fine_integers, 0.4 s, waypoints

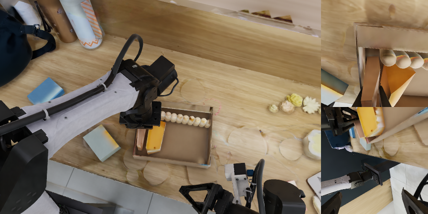R 142 -68 135, 14 86 -49, -19 -47 -86, 90. L 296 106 60, -2 1 -100, 25 -97 -1, 17. Camera 110 -4 704, 36 11 -93, 29 -96 0
14218,-6769,13461,-20681,2869,-299,8953,29612,10622,6037,-31077,-3916,278,1718

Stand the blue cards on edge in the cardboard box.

14201,-6764,13472,-20685,2853,-308,9004,29383,10278,5868,-31166,-3922,527,3218
